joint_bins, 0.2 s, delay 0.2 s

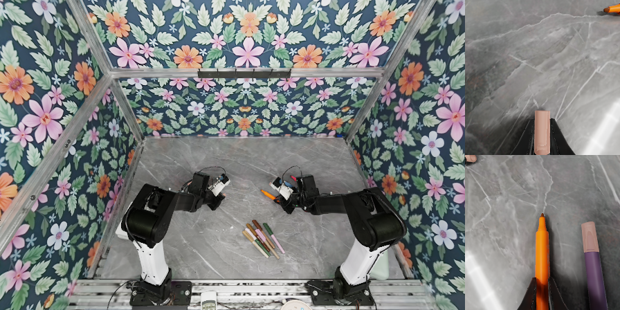R joints 15 104 41 11 -25 -27, 357 -136 17, 42 55 -72, 79 -62 -2, 14. L joints -18 107 46 11 21 22, 375 113 16, 44 -53 -73, -76 -65 2, 14. Camera -113 57 903, 64 1 -77, 0 -100 -1

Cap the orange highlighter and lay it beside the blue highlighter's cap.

131 120 138 107 121 112 0 131 126 145 97 149 142 0
